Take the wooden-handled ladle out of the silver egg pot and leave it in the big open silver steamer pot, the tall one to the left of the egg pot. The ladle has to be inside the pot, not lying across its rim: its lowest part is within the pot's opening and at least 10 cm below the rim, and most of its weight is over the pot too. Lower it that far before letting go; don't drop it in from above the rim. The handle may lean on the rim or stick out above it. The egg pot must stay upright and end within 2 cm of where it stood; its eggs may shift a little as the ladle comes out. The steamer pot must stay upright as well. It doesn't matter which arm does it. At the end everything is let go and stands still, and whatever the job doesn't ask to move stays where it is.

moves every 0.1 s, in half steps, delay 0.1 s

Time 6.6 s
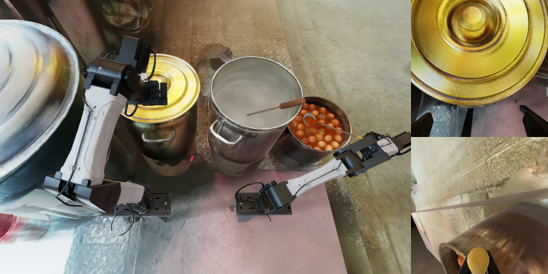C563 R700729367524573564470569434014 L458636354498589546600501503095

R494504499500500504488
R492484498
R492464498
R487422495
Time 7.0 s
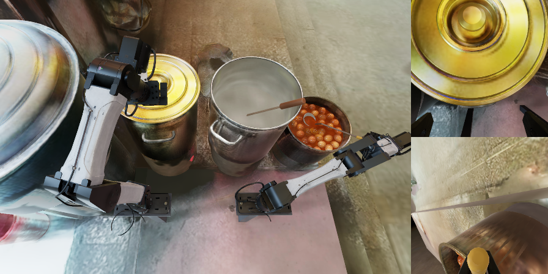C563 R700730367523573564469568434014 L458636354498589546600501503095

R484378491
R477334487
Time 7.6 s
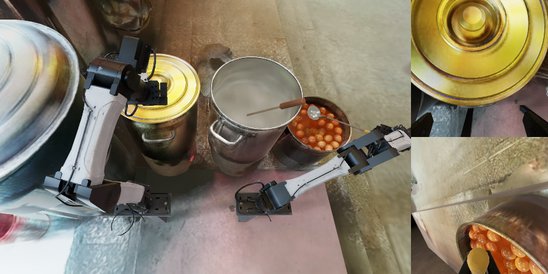C563 R696708365522574563468567433014 L458636354498589546600501503095

R463380477
R477408487505498496490
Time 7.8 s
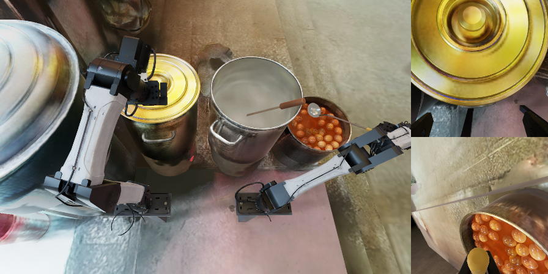C563 R692700363521575563467566433014 L458636354498589546600501503095

R490444494505496496490
R490470494
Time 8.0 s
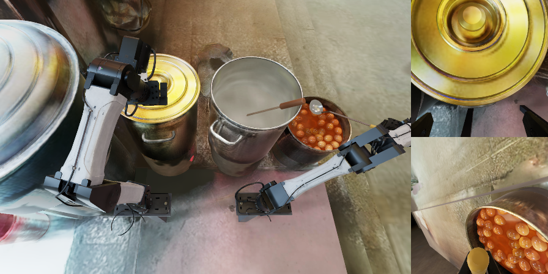C563 R692696363522574563468567433014 L458636354498589546600501503095

R490472494
R493470496505496496490
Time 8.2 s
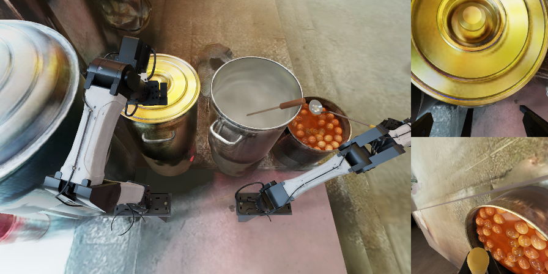C563 R692697363521575563467566433014 L458636354498589546600501503095

R495468497505498496490
R495468497505498496490
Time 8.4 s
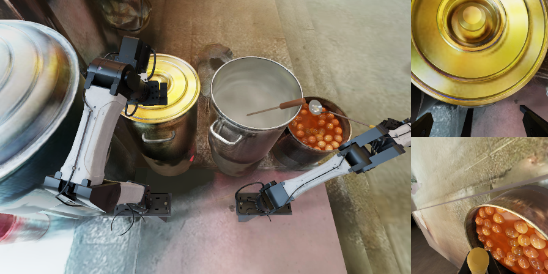C563 R691697363521575563467566432014 L458636354498589546600501503095

R497464498506498494490
R499464497506498494490
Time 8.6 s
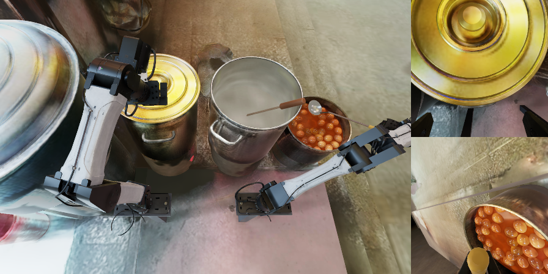C563 R691697363521575563467566432014 L458636354498589546600501503095

R499462497506498494490
R501458498507498492490
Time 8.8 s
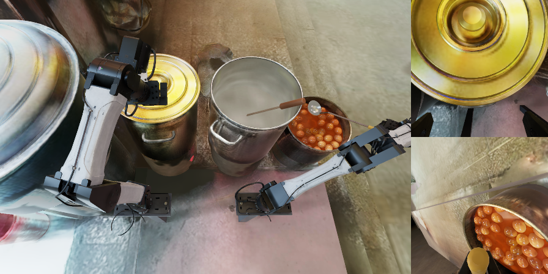C563 R691698363520575563466565432014 L458636354498589546600501503095

R501458498507496492490
R500458500505496491490
R501458498507498492490
R501458498507498492490
R501458498507498492490
R501458498507498492490
R501458498507498492490
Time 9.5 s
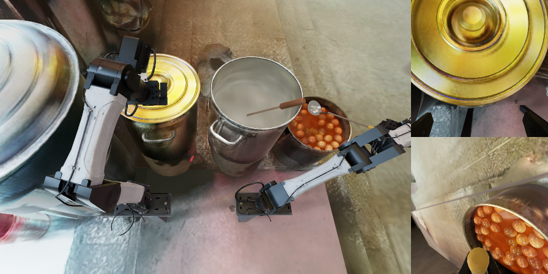C563 R691698363520575563466565432014 L458636354498589546600501503095

R503458499505498491490
R504460500505498491490
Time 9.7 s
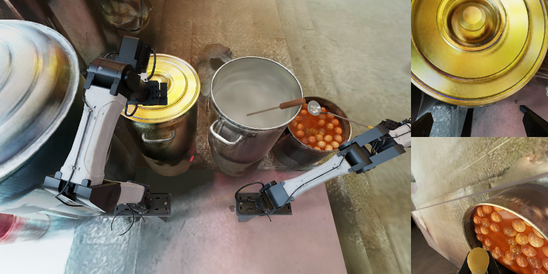C563 R690696362521575563467566432014 L458636354498589546600501503095

R503472502506498494490
R502488501
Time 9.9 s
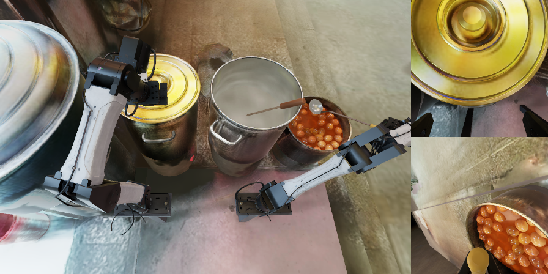C563 R691693363523574564469567433014 L458636354498589546600501503095

R500496500
hold
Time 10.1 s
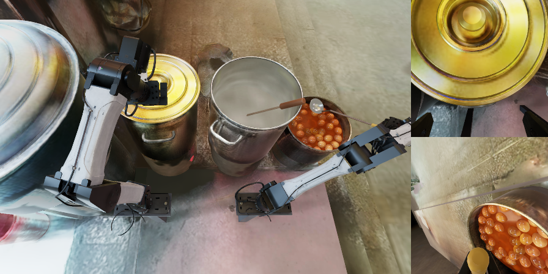C563 R691693363523573564469568433014 L458636354498589546600501503095

hold
R502476501502502492490
R505458503503506486490
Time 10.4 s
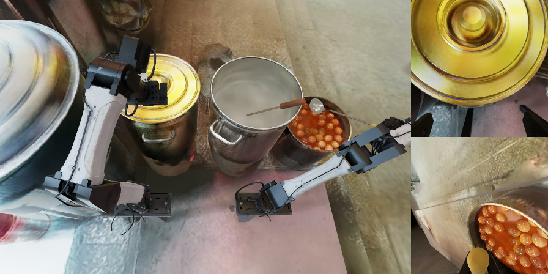C563 R691693363523573564469568434014 L458636354498589546600501503095

R500408504513502482490
R501362510519498479490
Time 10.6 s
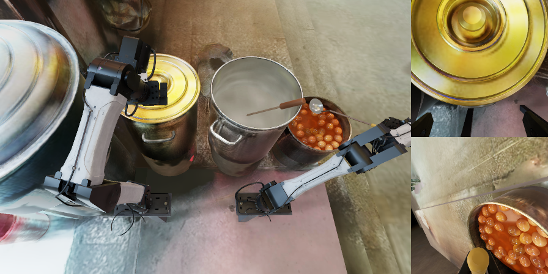C563 R690690362525572565470569434014 L458636354498589546600501503095

R496328511524494477490
R487314515526492478490
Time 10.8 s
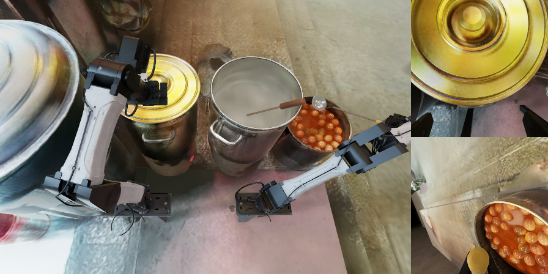C563 R690679363528567568476574437014 L458636354498589546600501503095

R473312515525490480490
R460316514521490482490
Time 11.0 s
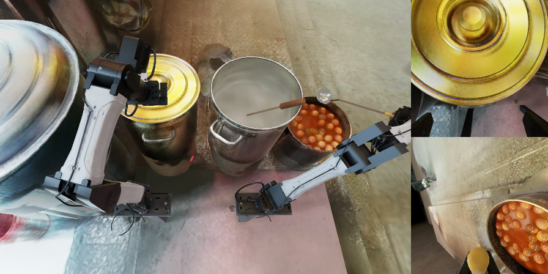C563 R690664364531561573483579442014 L458636354498589546600501503095

R439328514518490485490
R424336517513488485490
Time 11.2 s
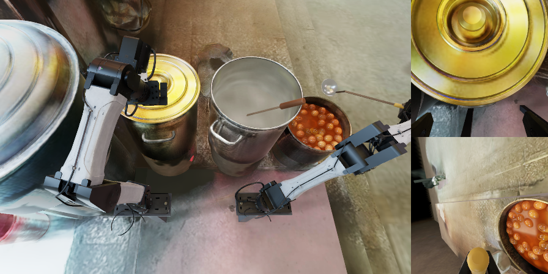C563 R687650364533555577489583445014 L458636354498589546600501503095

R408350522508488486490
R395358533504486484490
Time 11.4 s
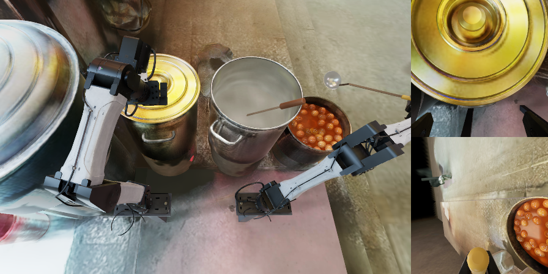C563 R681638365534552579494585447014 L458636354498589546600501503095

R380374538501484482490
R374386537496486479490
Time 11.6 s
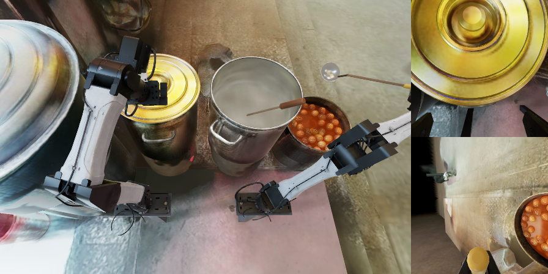C563 R672627368532549581500586449014 L458636354498589546600501503095

R369404537490486474490
R371418538485488469490
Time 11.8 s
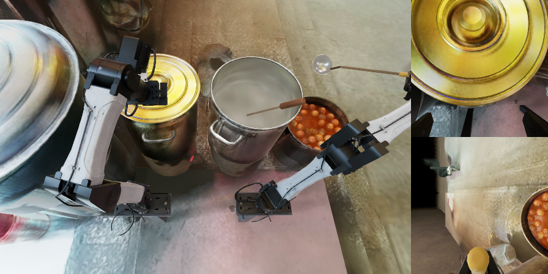C563 R660617372531547583508585448014 L458636354498589546600501503095

R370438544483488465490
R371454549480488461490
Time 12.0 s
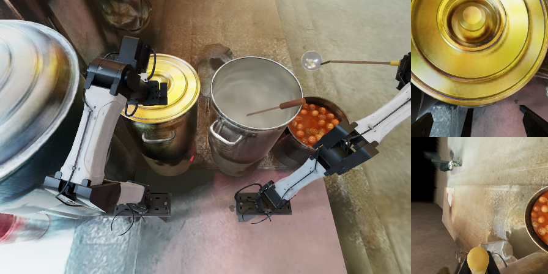C563 R648610376530546584519583447014 L458636354498589546600501503095

R376478557477488455490
R381498564475488451490
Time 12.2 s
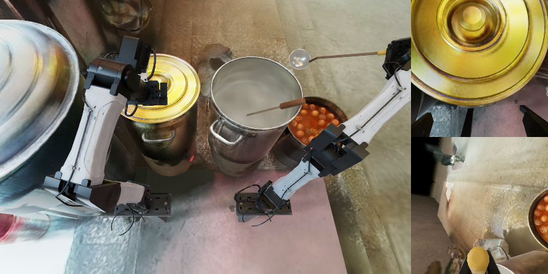C563 R634605381529546584531579447014 L458636354498589546600501503095

R387520570475486447490
R393526575476486441490
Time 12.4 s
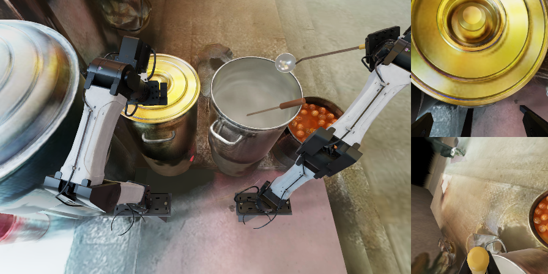C563 R621606387526549583543571445014 L458636354498589546600501503095

R400534579481484436490
R405530584486484430490
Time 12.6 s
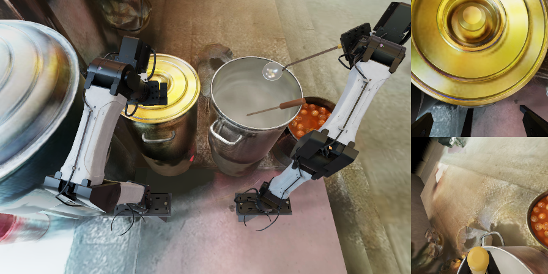C563 R608611394525551582557561445014 L458636354498589546600501503095

R410538587492482429490
R412540588496480429490
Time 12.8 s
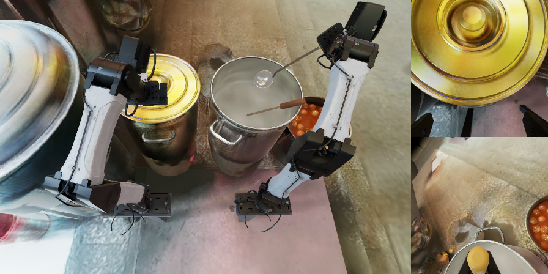C563 R597616400524552582570549448014 L458636354498589546600501503095

R417550586502480430490
R419556583508478433490
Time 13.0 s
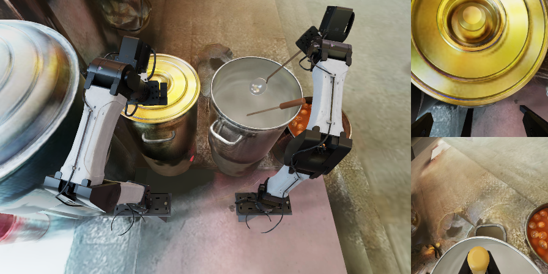C563 R587624406523552582582536454014 L458636354498589546600501503095

R431568574514480439490
R439568567517480445490
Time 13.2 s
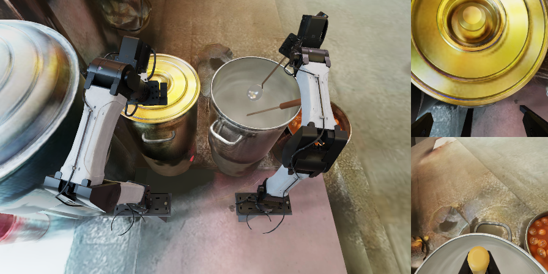C563 R579633411522551583590523462014 L458636354498589546600501503095

R456574553522482457490
R466576548524482465490
